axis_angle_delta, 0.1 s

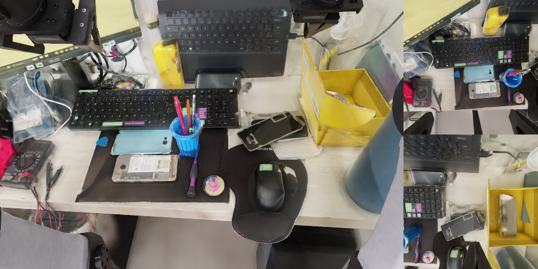R 411 -139 249, 37 5 -93, 9 -100 -1, 1. L 278 252 303, 47 -1 -88, 0 -100 2, 92. Camera -80 1 530, 64 10 -77, 9 -99 -5

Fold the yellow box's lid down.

right position: -0.2 0.6 -4.8; rotation: -0.28 0.77 -0.57 3.7; gripper: 0.0
left position: 0.0 0.0 0.0; gripper: 9.2
